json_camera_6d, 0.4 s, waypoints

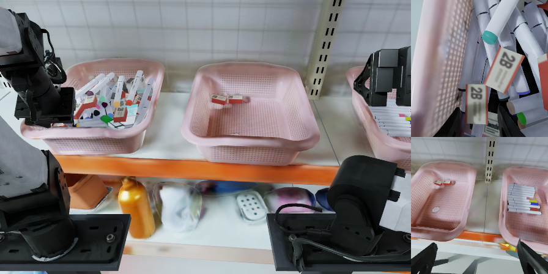R 262 -74 392, -1 -11 99, 100 -1 1, 92. L -320 -30 621, -13 42 90, 98 -6 17, 42. Camera 425, -2 -78 -62
{"right": {"position": [0.262, -0.074, 0.392], "rotation": [-0.011, -0.994, -0.109, 1.000, -0.012, 0.013], "gripper": 0.092}, "left": {"position": [-0.320, -0.030, 0.621], "rotation": [-0.128, -0.905, 0.406, 0.983, -0.062, 0.171], "gripper": 0.042}}

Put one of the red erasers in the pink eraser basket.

{"right": {"position": [0.262, -0.074, 0.392], "rotation": [-0.011, -0.994, -0.109, 1.000, -0.012, 0.013], "gripper": 0.092}, "left": {"position": [-0.322, -0.034, 0.624], "rotation": [-0.124, -0.910, 0.397, 0.983, -0.057, 0.176], "gripper": 0.041}}
